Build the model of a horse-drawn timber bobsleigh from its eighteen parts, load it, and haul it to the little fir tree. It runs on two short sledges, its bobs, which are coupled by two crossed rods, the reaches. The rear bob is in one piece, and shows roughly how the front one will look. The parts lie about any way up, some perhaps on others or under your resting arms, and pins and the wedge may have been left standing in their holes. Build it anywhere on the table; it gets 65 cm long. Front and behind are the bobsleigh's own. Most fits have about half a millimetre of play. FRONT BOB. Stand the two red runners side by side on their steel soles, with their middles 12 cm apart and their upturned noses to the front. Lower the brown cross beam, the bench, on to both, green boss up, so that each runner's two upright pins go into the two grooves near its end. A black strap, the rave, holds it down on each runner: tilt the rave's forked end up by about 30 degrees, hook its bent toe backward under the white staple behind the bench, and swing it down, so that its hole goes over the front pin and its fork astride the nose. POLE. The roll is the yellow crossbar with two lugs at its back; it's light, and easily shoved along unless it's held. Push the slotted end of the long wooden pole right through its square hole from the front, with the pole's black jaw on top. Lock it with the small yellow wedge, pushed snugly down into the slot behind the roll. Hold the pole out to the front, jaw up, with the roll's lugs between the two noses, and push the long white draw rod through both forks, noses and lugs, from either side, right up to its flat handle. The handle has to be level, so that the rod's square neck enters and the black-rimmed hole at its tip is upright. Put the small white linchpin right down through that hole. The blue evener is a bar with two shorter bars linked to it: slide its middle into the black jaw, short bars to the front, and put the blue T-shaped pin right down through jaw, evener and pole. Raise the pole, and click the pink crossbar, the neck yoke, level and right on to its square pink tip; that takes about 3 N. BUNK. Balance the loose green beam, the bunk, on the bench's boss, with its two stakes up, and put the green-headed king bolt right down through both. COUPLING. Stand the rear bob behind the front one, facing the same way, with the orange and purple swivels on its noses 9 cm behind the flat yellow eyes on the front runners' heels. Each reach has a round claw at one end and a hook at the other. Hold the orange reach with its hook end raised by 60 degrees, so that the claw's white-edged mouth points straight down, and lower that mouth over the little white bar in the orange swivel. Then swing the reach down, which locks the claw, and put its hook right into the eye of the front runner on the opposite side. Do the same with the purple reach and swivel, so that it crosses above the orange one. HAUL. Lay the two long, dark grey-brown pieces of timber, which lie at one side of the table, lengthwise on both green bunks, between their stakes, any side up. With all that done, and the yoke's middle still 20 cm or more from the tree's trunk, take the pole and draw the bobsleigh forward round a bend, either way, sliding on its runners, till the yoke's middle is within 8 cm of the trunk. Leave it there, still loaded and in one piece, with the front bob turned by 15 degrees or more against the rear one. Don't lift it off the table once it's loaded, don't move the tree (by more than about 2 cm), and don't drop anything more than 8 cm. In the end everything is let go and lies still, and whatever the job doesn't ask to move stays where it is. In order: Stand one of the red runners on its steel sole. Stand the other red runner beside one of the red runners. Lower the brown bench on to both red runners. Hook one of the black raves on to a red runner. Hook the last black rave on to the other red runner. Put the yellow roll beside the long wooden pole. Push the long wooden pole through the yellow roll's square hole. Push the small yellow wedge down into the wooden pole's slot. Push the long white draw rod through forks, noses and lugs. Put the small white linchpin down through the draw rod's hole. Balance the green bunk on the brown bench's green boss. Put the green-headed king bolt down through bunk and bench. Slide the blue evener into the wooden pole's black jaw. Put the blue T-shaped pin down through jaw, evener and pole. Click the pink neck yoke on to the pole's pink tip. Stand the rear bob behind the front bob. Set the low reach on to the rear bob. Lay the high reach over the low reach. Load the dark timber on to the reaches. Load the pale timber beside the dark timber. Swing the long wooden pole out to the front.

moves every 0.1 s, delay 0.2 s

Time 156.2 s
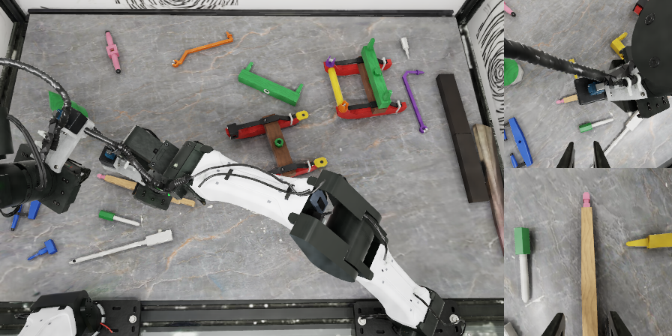C569 R449701319454587514530501595037 L432662313526584547586502449016

hold
R497508502
R492516504501500501500
R489522505
R488525504
R488520504
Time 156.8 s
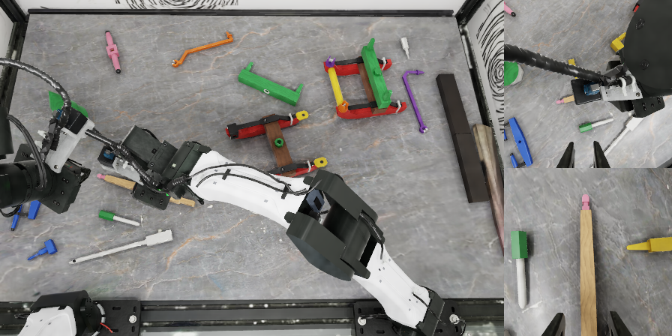C569 R448704320453587514530501595037 L432662313526584547586502449016

R488513504501500501500
R491504504
R494499503
R498498502501500501493
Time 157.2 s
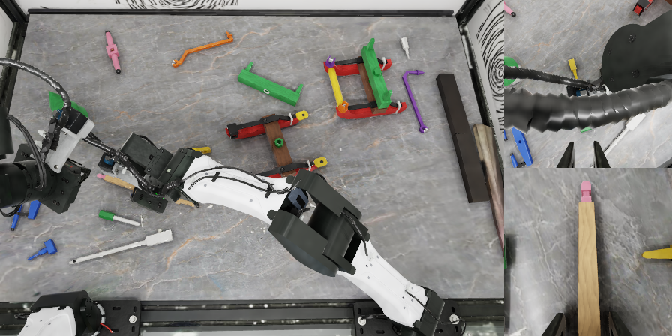C569 R445712320454588514530501595037 L432662313526584547586502449016

R500499501501500500493
R500500501501500500495
hold
hold
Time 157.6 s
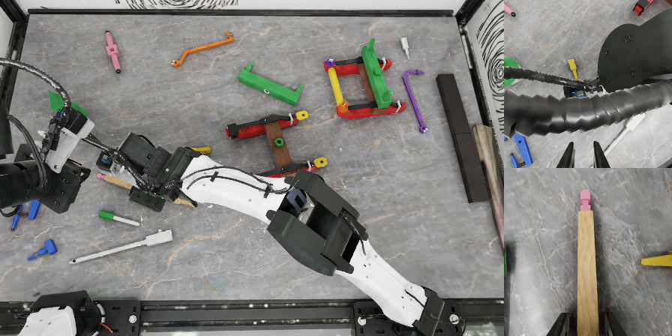C569 R444711321453587514530501595031 L432662313526584547586502449016

hold
R501500500500501499495
R501500500500501499495
hold
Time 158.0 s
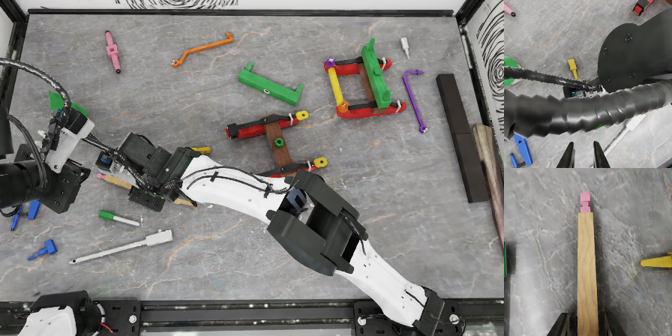C569 R444711321453587514530500596029 L432662313526584547586502449016

hold
hold
hold
R501501500499500500483
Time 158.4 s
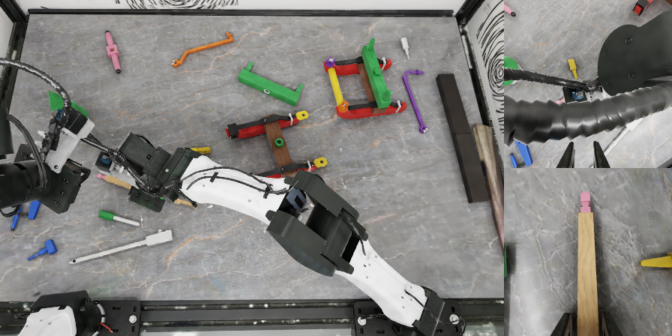C569 R444711321453587515530500595026 L432662313526584547586502449016

R501501499499500500483
R501501499499500500491
R501502500499500500493
R501501500499500500494
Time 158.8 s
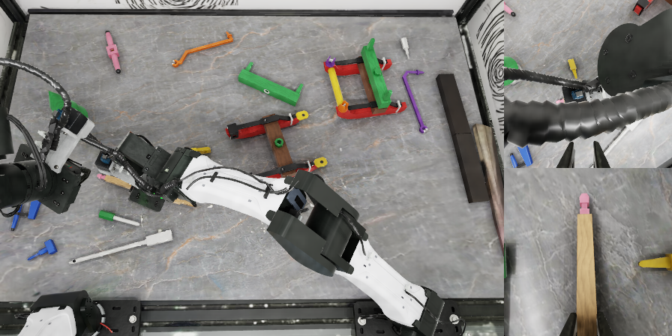C569 R444711321453587515530500595016 L432662313526584547586502449016

R501501499499500500494
hold
hold
hold
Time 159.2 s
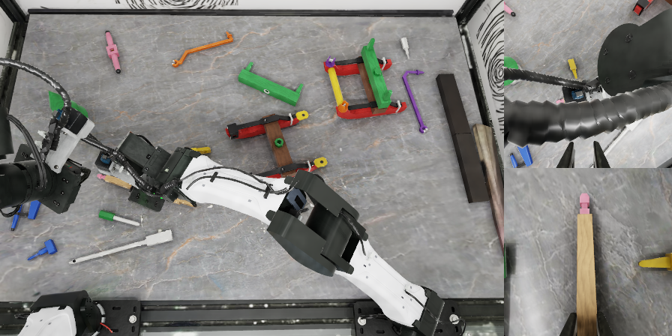C569 R444711321453587515530500595015 L432662313526584547586502449016

hold
hold
hold
hold
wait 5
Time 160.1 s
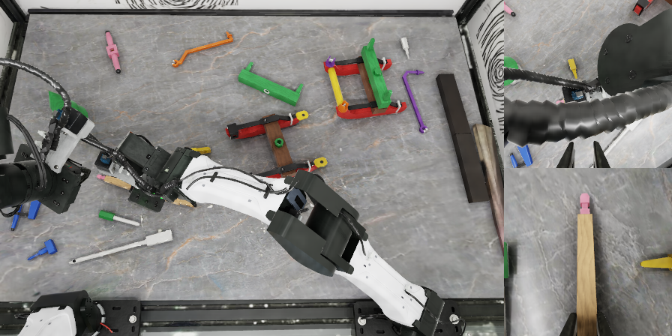C569 R444711321453587514530501596015 L432662313526584547586502449015

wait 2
R503490502502499498490
R505478503504499497490
R521471496512494489490
R536464491521489483490
R555461484528483476490
R565460480532479472490
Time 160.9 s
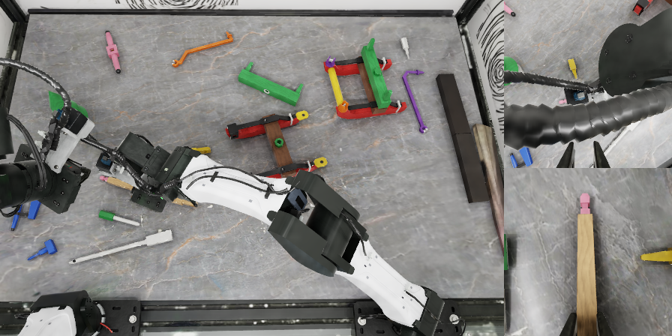C569 R447710320458589515528497596015 L432662313527584547586502448016

R567461484533476472490
R567463489533476471490
R564466496532477472490
R560467499531477473490
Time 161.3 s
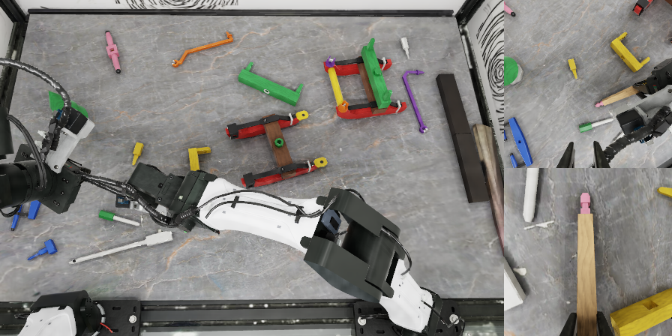C569 R467704310478593530502470595015 L432662313527584547586502448016

R552467502530478475490
R546465504530478476490
R535463507532478478490
R527460509534478479490
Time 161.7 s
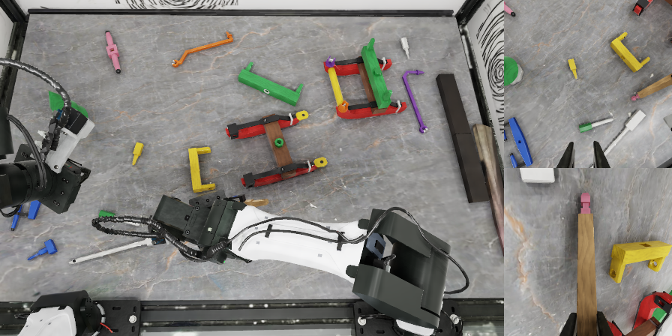C569 R485699306492587548470452583015 L432662313527584547586502448016

R506452511537479484490
R488445512540479488490
R469441511539483495490
R462440510537487500490
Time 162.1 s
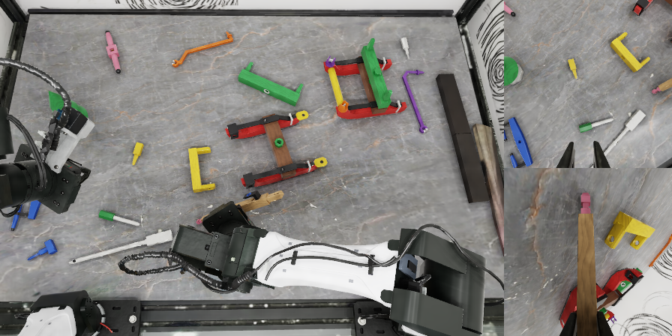C569 R493693305494574568442442558016 L432662313527584547586502448016

R466445509530492503490
R472452507525496503490
R483463507518499503490
R489471507513501502490
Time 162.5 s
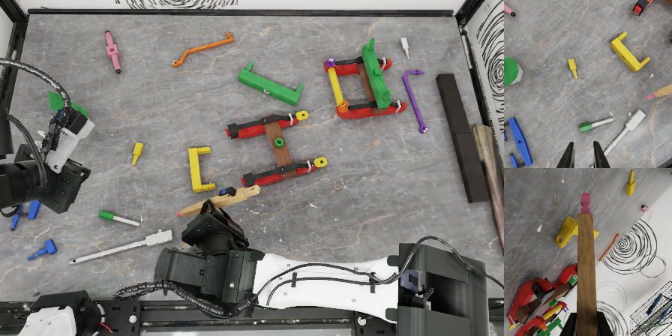C569 R483683304482553583434431530015 L432662313527584547586502448015

R494477507510502502490
R496480506508503501490
R496481505508503502490
R497482505507503502490
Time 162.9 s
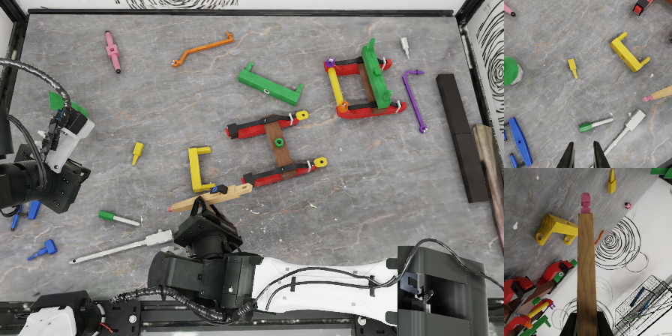C569 R480679305479547586433429523016 L432662313527584547586502448015

R498485504506502501490
R499490503504502501490
R500494501503501501490
R500497500
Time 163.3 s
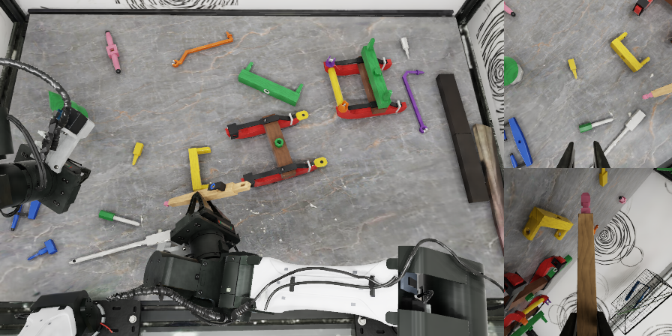C569 R479676306480543588435427521016 L432662313527584547586502448015

hold
hold
R501502500
R501502500
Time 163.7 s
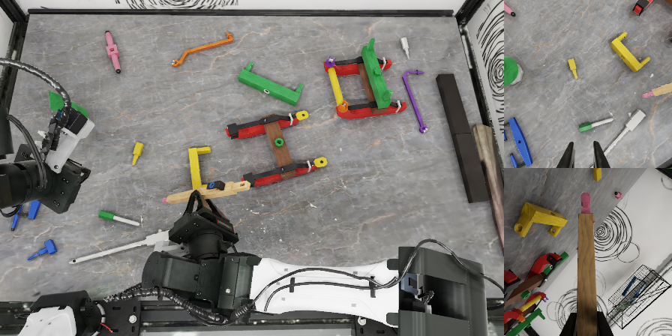C569 R479674306481540589435426519016 L432662313527584547586502448015

R501502500
R501502500
R501502500
R501502500
R501502500
R501502500
R501502500
R501502500
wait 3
L504502499495495494500
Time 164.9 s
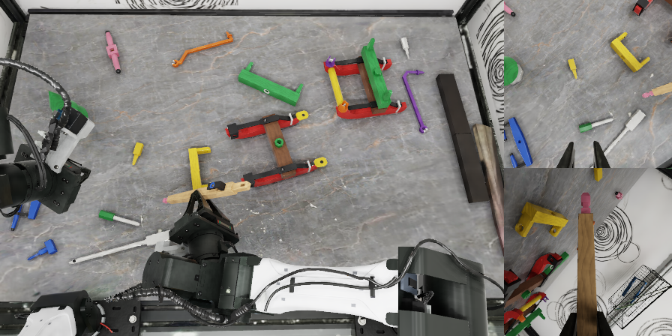C569 R479675306481541589435426519016 L432662313527584547586502448015

L509504498491491488500
L515508497482484481500
L520510497477479476500
L523510496471475473500
L525506496469472472500
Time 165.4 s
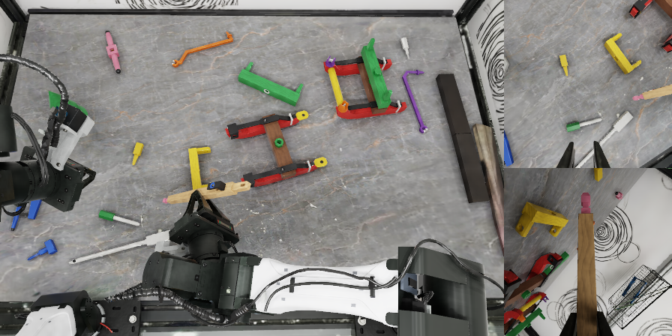C569 R479675306481541589435426519016 L434665312532586541589487457015

L525504496466470473505
L526503495464469474505
L525502494461468476508
L525500494459468478505
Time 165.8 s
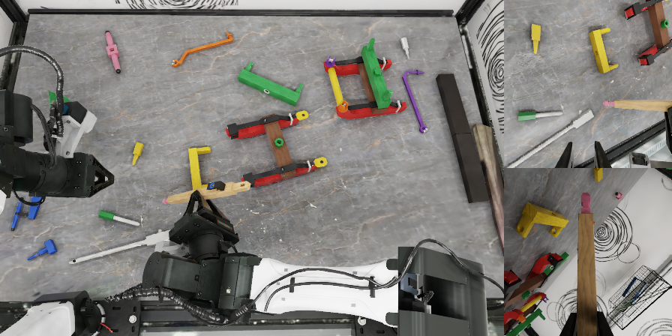C569 R479675306480541589435426519016 L441669311546586524589456489018

L524499494458468480506
L524498494456468481500
L523497494455469483506
L522497494453469484500
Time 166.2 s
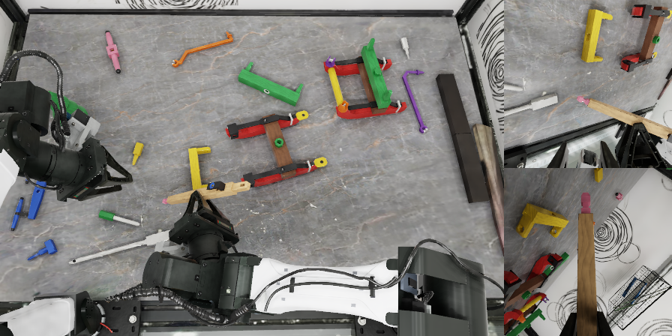C569 R479675306480541589435426519016 L447671311558581508575443534027

L522496495452470486500
L521495494451471487500
L521494496451472489500
L520494496451474490500
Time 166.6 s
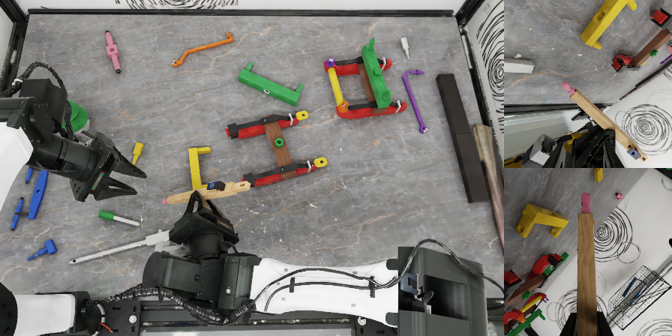C569 R479675306480541589435426519016 L453673311569572494551456574031

L518495498456477492500
L517497500460480493500
L518499496471486495500
L521502491479492497500
